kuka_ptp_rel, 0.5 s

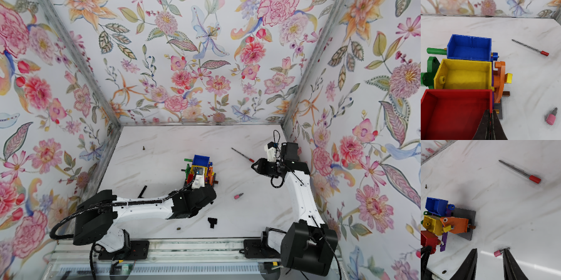R joints -12 71 57 -48 -32 5, 300 -277 189, 50 43 -75, 0 -86 -50, 31. L joints -69 95 57 -10 -44 -45, 250 -31 141, 82 -21 -54, -18 -98 11, 2. Camera -120 -61 901, 64 0 -77, -1 -100 0

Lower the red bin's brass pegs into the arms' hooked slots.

R: GRIP(31.1)
L: PTP_REL {A1 -1.62, A2 2.78, A3 2.95, A4 -3.85, A5 -2.45, A6 1.02}
L: GRIP(0.0)
